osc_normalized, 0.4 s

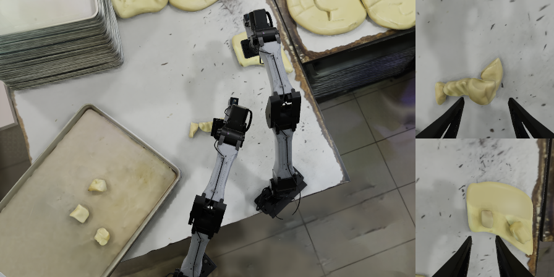R 444 -511 104, 26 -14 -95, -45 -89 1, 42. L 296 -243 69, 32 -24 -92, -77 -63 -11, 73. Camera 96 46 1459, 15 -15 -98, -68 -73 0

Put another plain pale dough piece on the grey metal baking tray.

[0.000, 0.000, 0.015, -0.006, -0.008, 0.002, 0.10, 0.024, -0.015, -0.061, 0.000, 0.000, 0.000, -0.54]
